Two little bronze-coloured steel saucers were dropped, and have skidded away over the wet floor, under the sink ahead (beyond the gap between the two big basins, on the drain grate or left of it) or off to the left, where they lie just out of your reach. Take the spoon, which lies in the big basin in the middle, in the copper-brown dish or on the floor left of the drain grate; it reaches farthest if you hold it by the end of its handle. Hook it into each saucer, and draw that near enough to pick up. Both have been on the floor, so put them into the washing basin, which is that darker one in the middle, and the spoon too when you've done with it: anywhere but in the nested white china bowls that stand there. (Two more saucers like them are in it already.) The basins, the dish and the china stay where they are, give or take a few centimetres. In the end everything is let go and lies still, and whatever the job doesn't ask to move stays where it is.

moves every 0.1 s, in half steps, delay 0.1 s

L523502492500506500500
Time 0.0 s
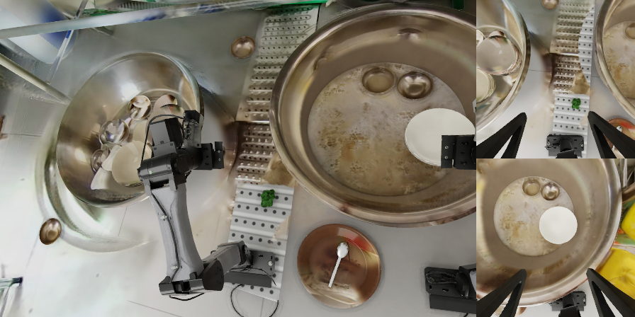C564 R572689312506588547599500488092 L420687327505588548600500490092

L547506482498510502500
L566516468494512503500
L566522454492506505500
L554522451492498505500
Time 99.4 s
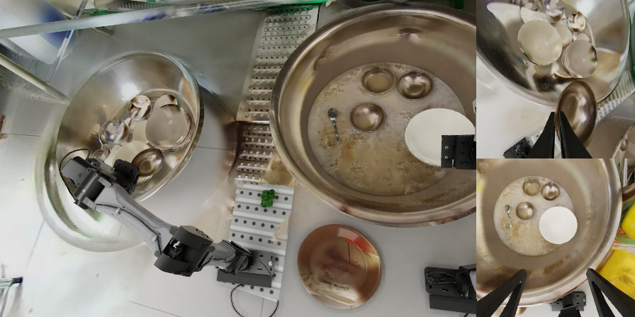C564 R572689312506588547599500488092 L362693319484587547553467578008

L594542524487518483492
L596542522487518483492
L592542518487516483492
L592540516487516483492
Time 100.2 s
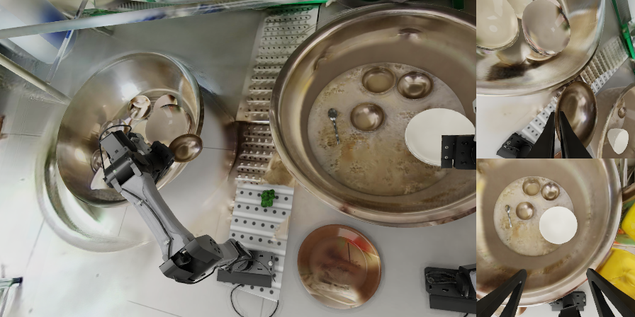C564 R572689312506588547599500488092 L390694330502588548572465560008

L590536514489514485492
L592534514491514485492
L592532518493514485492
L588530519495514484492
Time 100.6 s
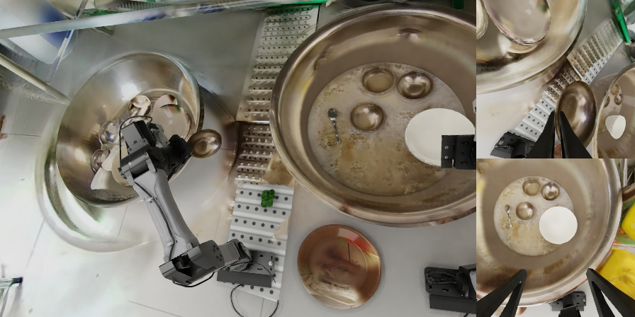C564 R572689312506588547599500488092 L404695333510588547578463551008

L588530521495514484492
L590528520497516484492
L590528520497516484492
L592528518497516484492
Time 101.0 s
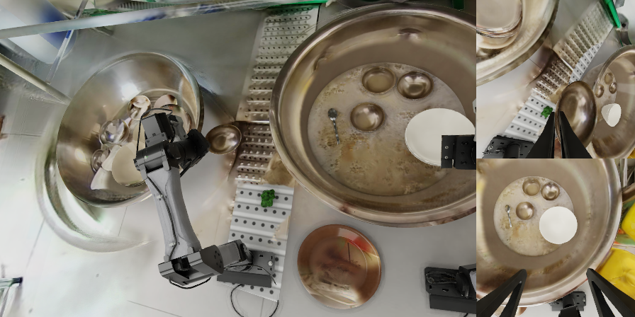C564 R572689312506588547599500488092 L418696336519587546582460541008

L592526518497516484492
L590526516497516486492
L592526516497516486492
L594528514497516486492
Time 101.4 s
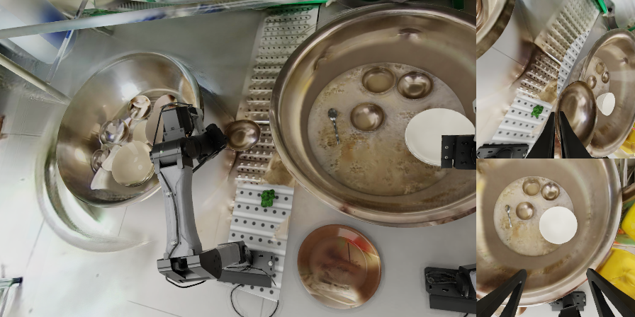C564 R572689312506588547599500488092 L432696338529584545584455529008

L592530514495516486492
L592534514495518488492
L594536516495518488492
L592542516493518491492
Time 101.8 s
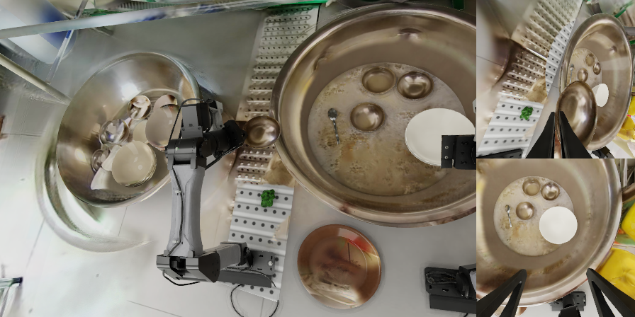C564 R572689312506588547599500488092 L446695339538581545585451517008

L592550518491518491492
L594556522491518493492
L592560520490518495492
L594564520492520497492
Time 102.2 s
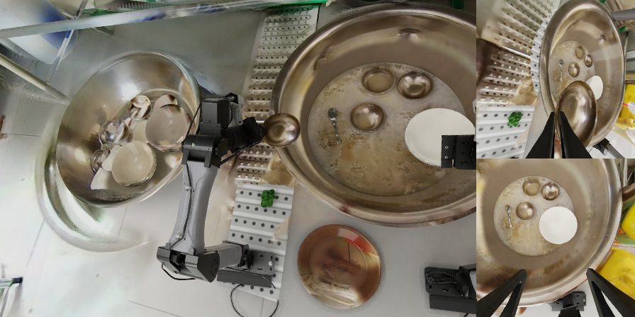C564 R572689312506588547599500488092 L460695340546578542585448504008

L592566520494520499492
L590568518494518499492
L590574518494518501492
L590578518494518503492
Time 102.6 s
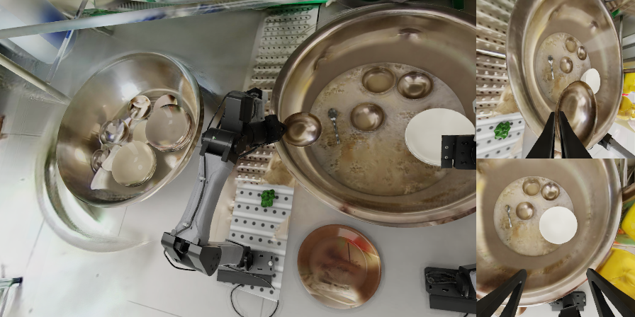C564 R572689312506588547599500488092 L474699341552577537584447491008

L586580517496518504492
L586586515497518506492
L584588515499518508492
L580590515501518510492
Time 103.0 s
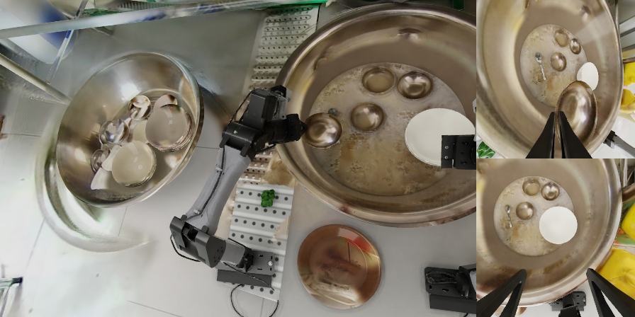C564 R572689312506588547599500488092 L487704342557576532582447480008

L577596513503518512492
L575598514505518514492
L571600512507518513492
L569608510507518515492
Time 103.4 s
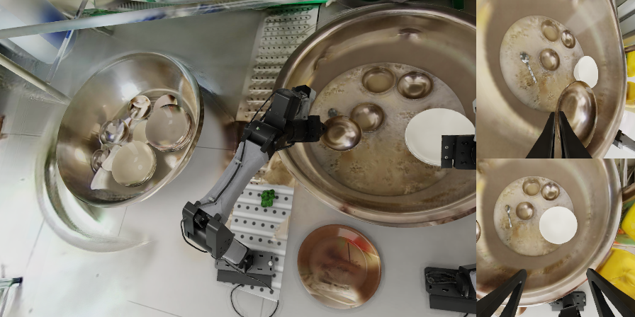C564 R572689312506588547599500488092 L500710342560575527580448469008

L567614508507516515492
L565614506507516515492
L560620503508516517492
L558624503510516517492
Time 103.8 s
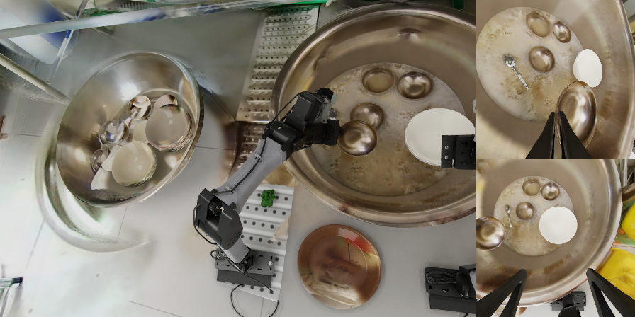C564 R572689312506588547599500488092 L511719342561576524577452458008

L552622502510514517492
L546630500510512517492
L540636501510512517492
L532634501510510517492
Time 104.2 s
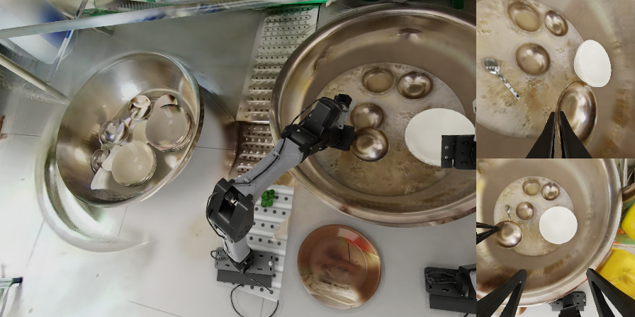C564 R572689312506588547599500488092 L519730342560577523574457449008

L518630504507506515492
L506620503505500514492
L498608504503498510492
L496598502501498510492
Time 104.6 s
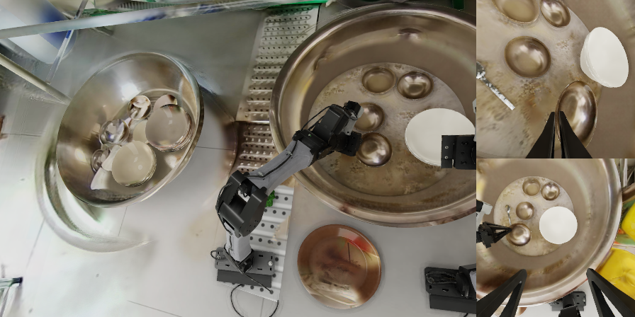C564 R572689312506588547599500488092 L523741342559577523573461444008

L496592500499498510492
L494588499499498510492
L492588495497496512492
L489590493497496512492
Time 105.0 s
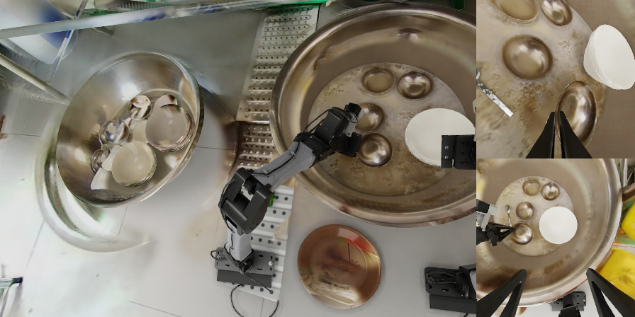C564 R572689312506588547599500488092 L524745343560576524573461443008

L487590493497496512492
L487592491495496512492
L487588491495496512492
L487580491495496512492
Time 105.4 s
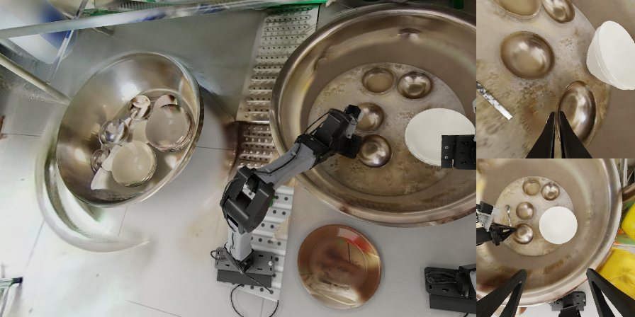C564 R572689312506588547599500488092 L524748343560576525573461443008

L487574491495496512492
L487572491495496512492
L487572489495496512492
L485572489495496514492
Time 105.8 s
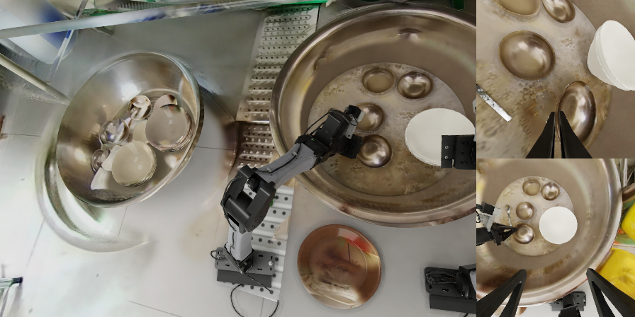C564 R572689312506588547599500488092 L524749344560576525573461443008

L487564487493498513492
L491540491497498508492
L500510496
L498508496
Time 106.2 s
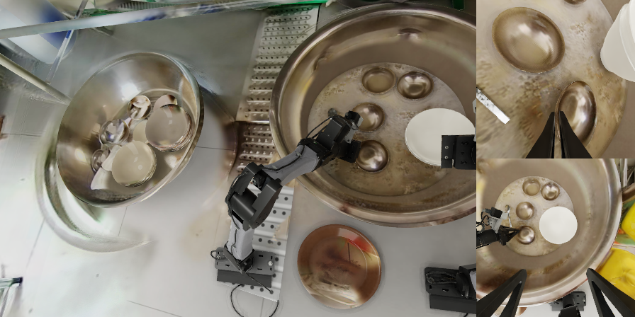C564 R572689312506588547599500488092 L523757343556579524575464444008

L496508496
L494508497
L494508497
L494508497
L494508497
L494508497
L494508497
L494508497
L494502497496500502514
L494496497496500502510
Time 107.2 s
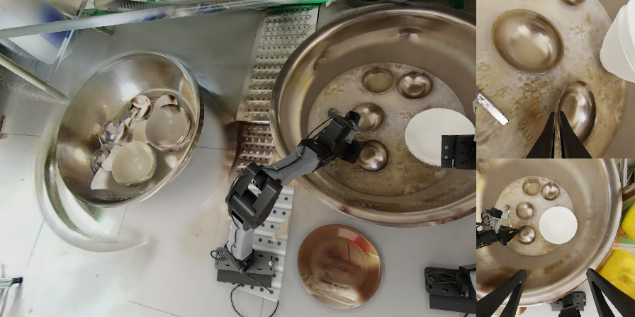C564 R572689312506588547599500488092 L523757343556579525575464444008

L494492497498500502520
L502480500500502498511
L506462503502502496508
L508448505503502494500
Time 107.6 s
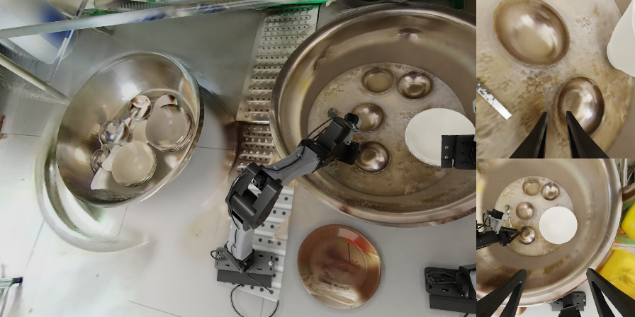C564 R572689312506588547599500488092 L521759342553581524577466446028

L508424505505502492500
L509398509509502487500
L511362511511502485500
L513328515514502481500
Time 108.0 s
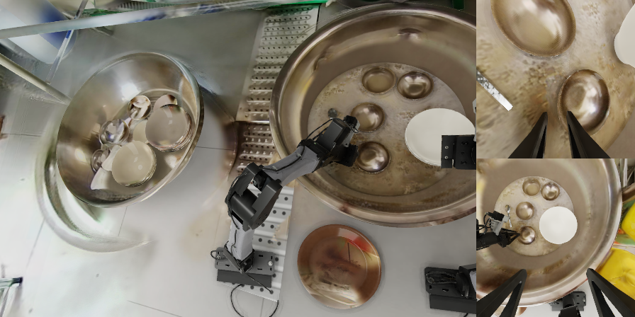C564 R572689312506588547599500488092 L518759339550584521578467447029

L518340519514502481500
L507330509514504481500
L491326493511504483500
L493352491509506485521
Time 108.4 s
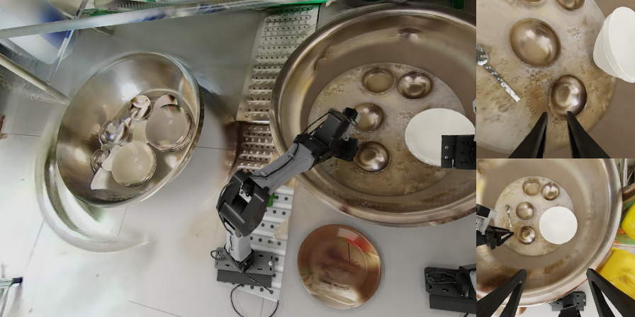C564 R572689312506588547599500488092 L518745339551583523578466447029

L482342481509506483521
L471344470509508483512
L456340458507506485517
L471362468509506485517
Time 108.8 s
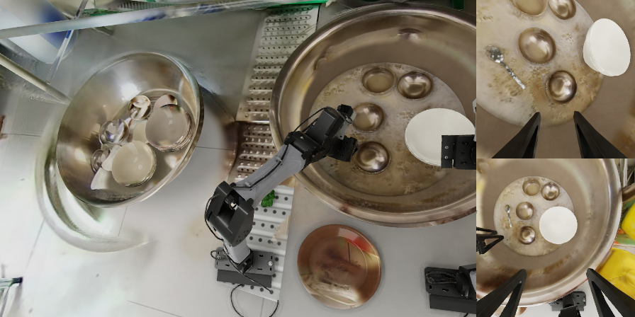C564 R572689312506588547599500488092 L514732336551583523578467447054

L471364462507508485509
L471380464505506490500
L465380461503504492500
L478388472507504487500
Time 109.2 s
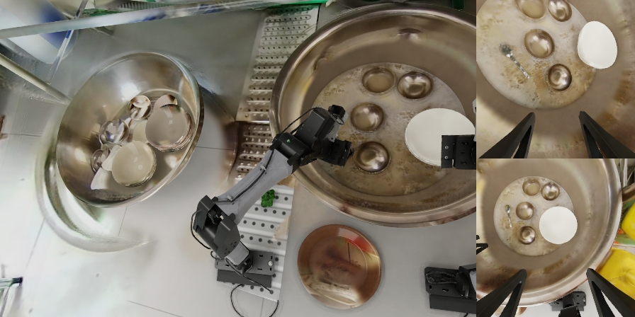C564 R572689312506588547599500488092 L508722330550584522578467447066

L489404485509504485500
L497424494509504485500
L502432500509504485500
L504430502511504485500
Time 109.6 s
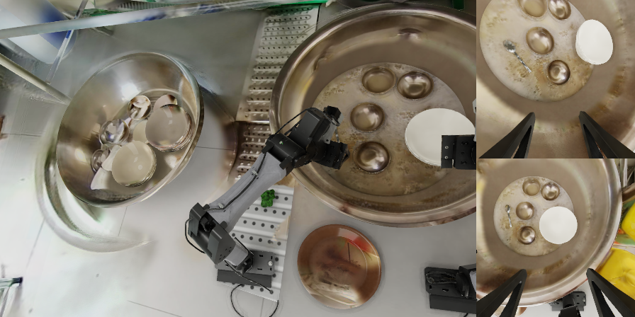C564 R572689312506588547599500488092 L505717327549585521579468447066

L506428503511504483500
L506434503511504485500
L506450499507504487500
L506476496501504492500
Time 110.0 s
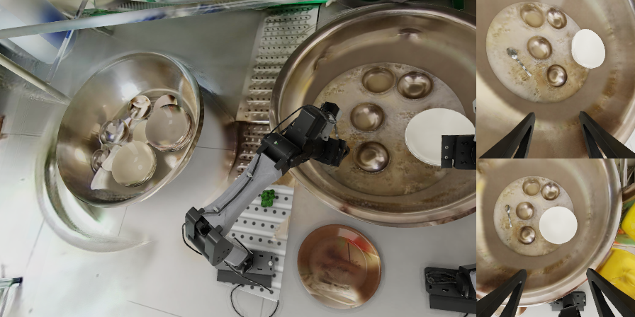C564 R572689312506588547599500488092 L505710328553581525577466446066

L503500494
L502508498
L502508500
L500508500
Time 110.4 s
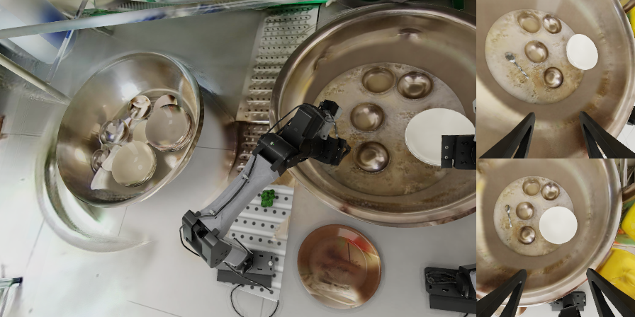C564 R572689312506588547599500488092 L506707328556579524575464444066

L500508500
L500508500
L500508500
L500508500
L500508500
L500508500
L500508500
L500508500
L500508500
L500508500
L500508500
L500508500
L500508500
L500506502
L500504502
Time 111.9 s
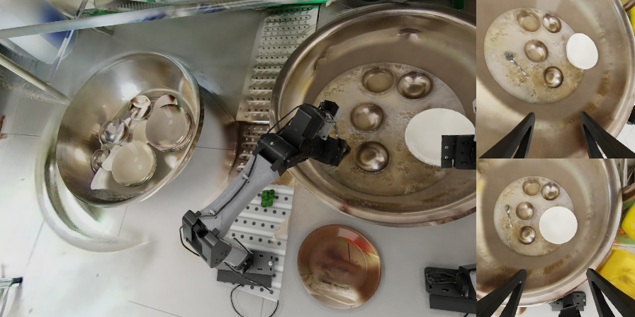C564 R572689312506588547599500488092 L506708327556580524575464444066

hold
hold
hold
hold
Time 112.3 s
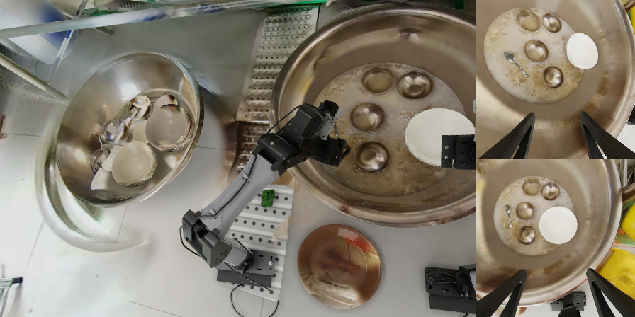C564 R572689312506588547599500488092 L506708327556580524575464444066

done
